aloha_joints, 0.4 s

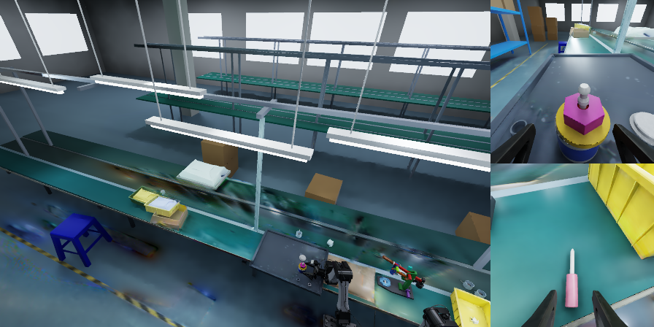R joints -71 85 11 31 -36 -31, 190 -420 28, 76 -35 -55, -42 -91 0, 40. L joints 16 122 40 59 -68 -24, 317 460 68, 8 99 -14, 100 -8 2, 86. Camera -861 589 1754, 80 25 -54, 30 -95 0
[0.283, 2.123, 0.691, 1.027, -1.182, -0.411, 0.93, -1.238, 1.484, 0.187, 0.540, -0.636, -0.533, 0.43]

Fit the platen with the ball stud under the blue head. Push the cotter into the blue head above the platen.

[0.330, 2.148, 0.738, 1.076, -1.113, -0.348, 0.93, -1.223, 1.579, 0.154, 0.690, -0.614, -0.513, 0.43]
